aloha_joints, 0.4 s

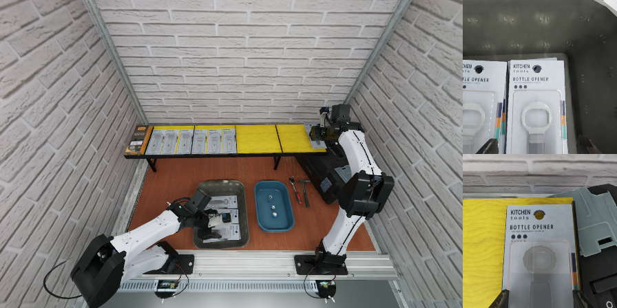R joints -7 110 109 -48 -6 -7, 517 -354 245, 65 1 -76, 3 -100 0, 52. L joints -38 62 28 -33 27 44, 126 109 68, -1 -58 -82, -100 0 1, 59. Camera -124 61 886, 63 -1 -78, 0 -100 1
[-0.662, 1.074, 0.484, -0.579, 0.472, 0.776, 0.67, -0.129, 1.926, 1.906, -0.832, -0.099, -0.122, 0.59]

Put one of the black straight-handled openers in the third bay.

[-0.662, 1.098, 0.433, -0.499, 0.468, 0.769, 0.67, -0.135, 1.925, 1.883, -0.820, -0.113, -0.129, 0.55]
